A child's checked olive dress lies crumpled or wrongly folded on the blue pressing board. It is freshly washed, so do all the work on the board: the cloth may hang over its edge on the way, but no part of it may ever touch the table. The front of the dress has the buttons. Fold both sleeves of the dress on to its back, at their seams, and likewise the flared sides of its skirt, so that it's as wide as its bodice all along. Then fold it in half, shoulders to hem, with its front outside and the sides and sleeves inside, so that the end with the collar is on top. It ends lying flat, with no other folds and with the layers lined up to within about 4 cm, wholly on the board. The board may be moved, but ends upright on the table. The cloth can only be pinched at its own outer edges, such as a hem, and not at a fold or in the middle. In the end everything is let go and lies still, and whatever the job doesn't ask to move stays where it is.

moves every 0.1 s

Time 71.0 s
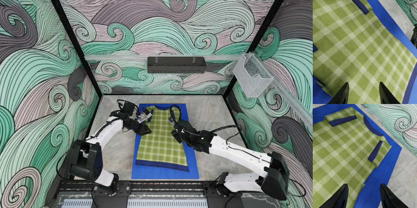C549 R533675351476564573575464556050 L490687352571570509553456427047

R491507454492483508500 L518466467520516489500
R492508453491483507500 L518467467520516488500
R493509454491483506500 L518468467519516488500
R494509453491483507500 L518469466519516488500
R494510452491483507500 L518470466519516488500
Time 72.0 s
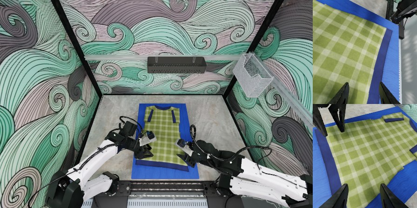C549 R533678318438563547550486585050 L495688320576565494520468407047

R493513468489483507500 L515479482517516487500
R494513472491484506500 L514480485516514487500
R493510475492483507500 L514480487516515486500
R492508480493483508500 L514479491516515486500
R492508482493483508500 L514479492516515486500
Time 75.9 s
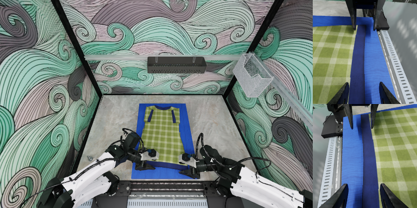C549 R533694302417556507515509598049 L500693307581556485488490401047

R499508501 L501514503
R499507501 L501513502
R499507501 L500512503
R499509501 L500514502
R499509501 L500514502
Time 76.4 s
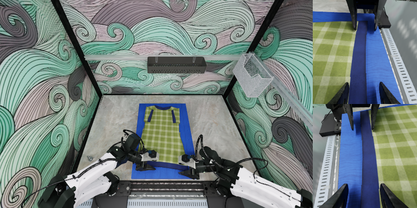C549 R533697302417555508514508599049 L501697307582556485489490401047

R500506501500500500460 L499511502501500500460
R501506500500500499460 L499508502501499500460
R501505499499500499470 L499507500501499500473
R501505499499500499489 L499506500501499500489
R501505499499500499490 L498506500501500500490
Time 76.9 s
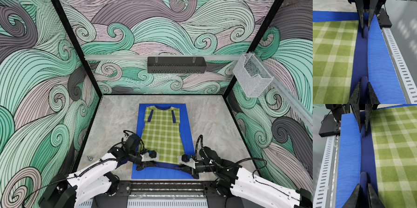C549 R532697302416554508514508599011 L501698307582555486489491401011

R501505499500500499490 L498506500501500501490
R502504499500500499490 L498506500
R502504499 L497506499
R502504500 L497505499
R502504499 L497505499
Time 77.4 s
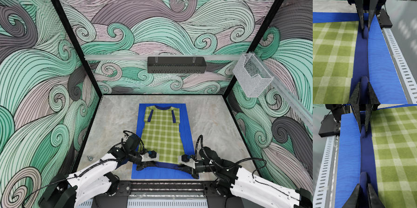C549 R532697303416554508514508599011 L501698308583555486488493401011

R502504499 L497505499
R502504499 L498505499
R502504499 L498505498
R502504499 L498505498
R502504499 L498504499
R502504499 L498504499
R502504500 L498504499
R502504500 L498503499
R502503500 L498502499
R502503499 L499502499
R502503499 L499502499
R502503499 L499502499
R502503499 L499502499
R501503499 L499501499
R501503499 L499501499
R501502499 L499502499
R501502499 L499502499
R501502499 L499502499
R501502499 L499501499
R501502499
R501502499
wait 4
R503493500498499500490 L500491499498499500490
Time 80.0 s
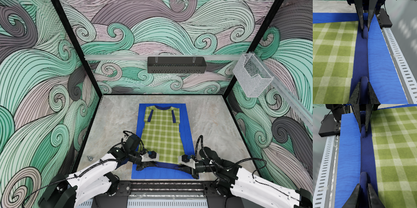C549 R532698303416554508514507599011 L501698308583555486488494401011

R504483501497497500490 L502481499497499500490
R507469503496496500490 L504466500495499501490
R506454505496494501490 L507452504496499499490
R502440509498492503490 L512437511498499495490
R496426513501490506490 L515426516500499491490
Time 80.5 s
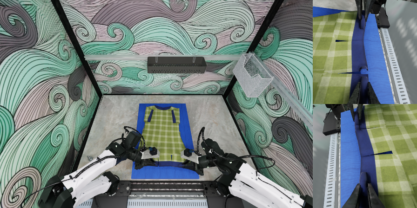C549 R538690305421561501516518597011 L500690307578561484493483402011

R494421519504489506490 L514424521501499489490
R493421522505489506490 L512423524502499488490
R491423526508489505490 L509425528505499486490
R490426529511489504490 L508425530508500484490
R489430533515489503490 L505428533513501483490
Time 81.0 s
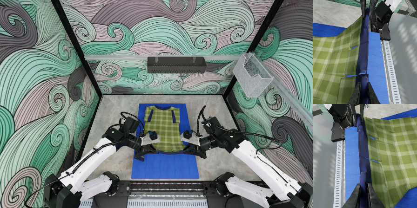C549 R537670314424565494511522597011 L500673316579560488500480402011

R488432537518489503490 L504429535516502482490
R486437540521489502490 L503432538520502482490
R485441543522490501490 L501434539524502482490
R485448543525491501490 L500439539526503482490
R485452544526492501490 L500441538528503483490
